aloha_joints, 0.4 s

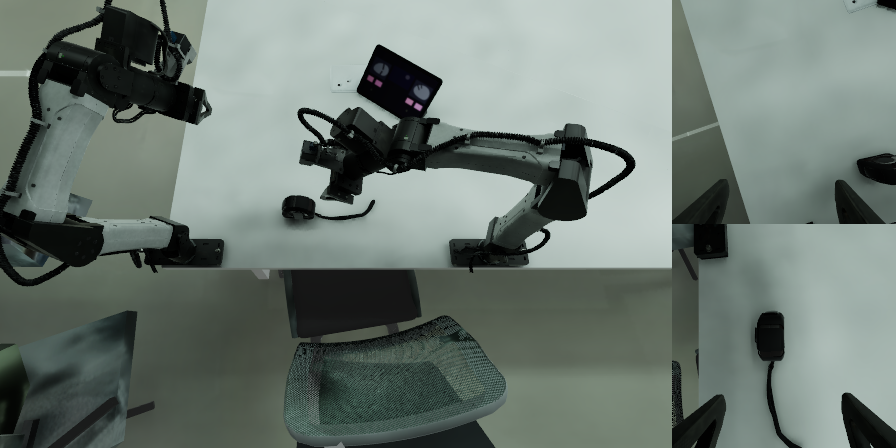R joints 70 95 79 -37 -8 -11, 129 22 186, 8 60 -79, 99 -11 1, 83. L joints -20 70 85 -75 0 0, 254 309 285, 46 -16 -87, -34 -94 0, 76. Camera -205 2 856, 32 0 -95, 0 -100 0
[-0.347, 1.228, 1.482, -1.317, -0.002, 0.003, 0.81, 1.228, 1.666, 1.381, -0.645, -0.134, -0.196, 0.89]

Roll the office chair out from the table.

[-0.347, 1.228, 1.482, -1.317, -0.002, 0.003, 0.80, 1.212, 1.573, 1.391, -0.783, -0.179, -0.216, 0.90]
